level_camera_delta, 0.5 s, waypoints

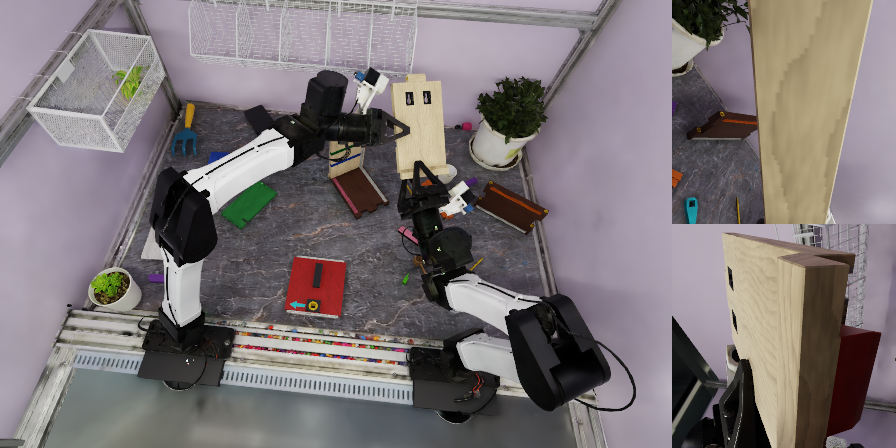R 176 602 475, -22 -31 93, -18 95 27, 52. L 149 557 545, 97 21 14, 25 -77 -58, 12. Camera 888, 2 87 50, 100 -2 0

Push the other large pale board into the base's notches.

R500503501499500500501 L501494500501500498488
